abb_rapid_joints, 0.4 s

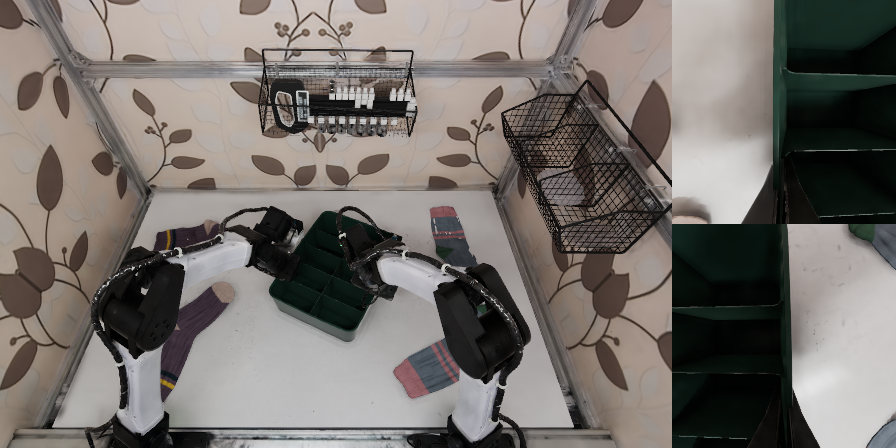R joints 31 105 69 -39 20 57, 357 -156 68, 38 -16 -91, -46 -88 -4, 5. L joints -30 116 81 -32 1 -5, 405 72 58, 33 -21 -92, -43 -90 5, 5. Camera -139 -60 892, 64 1 -77, 1 -100 -1
T_ROB_R: MoveAbsJ [31.2,105.0,69.4,-39.3,19.8,56.9], vmax, fine, tool0;
T_ROB_R: g_MoveTo 5.0;
T_ROB_L: MoveAbsJ [-30.0,115.5,81.1,-32.2,1.0,-4.8], vmax, fine, tool0;
T_ROB_L: g_MoveTo 4.8;

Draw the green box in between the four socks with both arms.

T_ROB_R: MoveAbsJ [42.5,98.6,62.3,-45.6,23.0,69.5], vmax, fine, tool0;
T_ROB_R: g_MoveTo 0.0;
T_ROB_L: MoveAbsJ [-32.3,101.1,62.9,-28.4,-1.4,-4.0], vmax, fine, tool0;
T_ROB_L: g_MoveTo 0.0;
